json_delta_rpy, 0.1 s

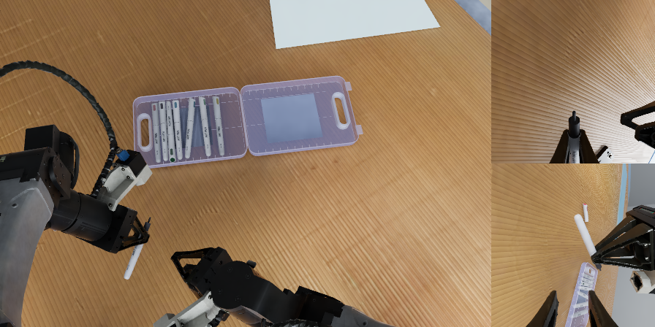R 214 103 103, 52 69 -51, 43 30 85, 31. L 266 171 99, -8 -49 -87, -46 -75 47, 11. Camera 76 22 798, 39 -4 -92, -10 -99 0

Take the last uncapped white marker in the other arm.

{"right": {"position": {"x": -1.9, "y": 3.3, "z": -3.9}, "rotation": {"roll": -0.6, "pitch": -3.3, "yaw": 2.1}, "grip": 0.35}, "left": {"position": {"x": -0.1, "y": -0.3, "z": 0.2}, "rotation": {"roll": 0.2, "pitch": 0.1, "yaw": 0.0}, "grip": 0.00}}
